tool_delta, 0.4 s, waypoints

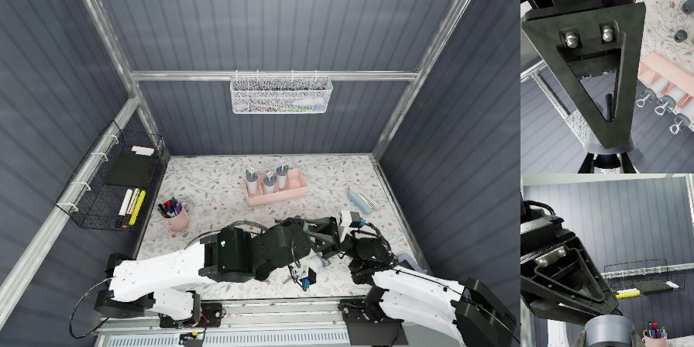R 115 545 272, -87 -48 12, 8 10 99, 31. L 91 523 268, 52 50 69, -66 75 -4, 19. Camera 900, 0 77 64, 100 0 0

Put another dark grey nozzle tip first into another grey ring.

R500500500500500500488 L501500503500499499488
